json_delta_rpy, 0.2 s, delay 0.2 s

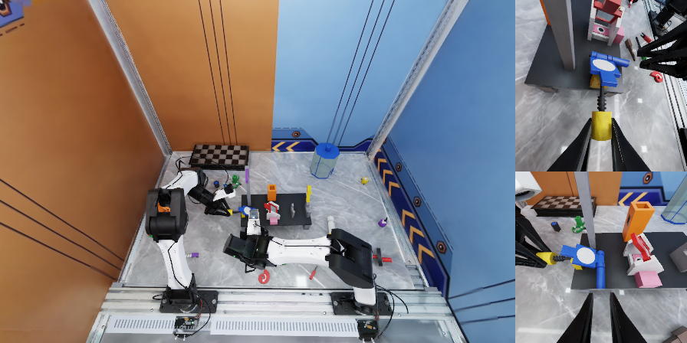R 245 75 104, 85 2 -53, 3 -100 0, 22. L 319 192 89, -20 -71 -67, -95 -4 31, 24. Camera -131 52 897, 64 1 -77, 1 -100 -1

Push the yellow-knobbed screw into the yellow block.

{"right": {"grip": 0.22}, "left": {"position": {"x": 0.0, "y": -3.4, "z": -0.2}, "grip": 0.00}}
